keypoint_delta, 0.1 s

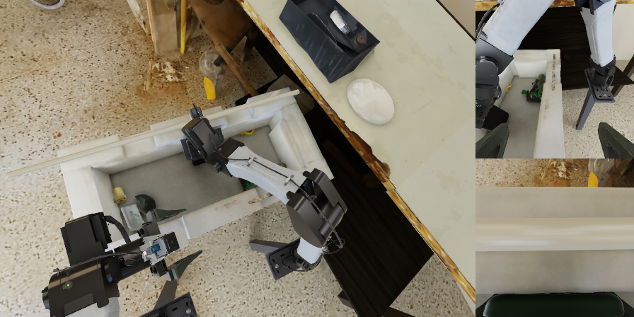R 17 757 287, -20 83 52, 93 -2 38, 82. L -1 550 -4, 87 32 38, 40 1 -92, 91. Camera 993, 18 94 29, 98 -19 0

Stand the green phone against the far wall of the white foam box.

R499501500508498500485501493 L500500500502500496498500504
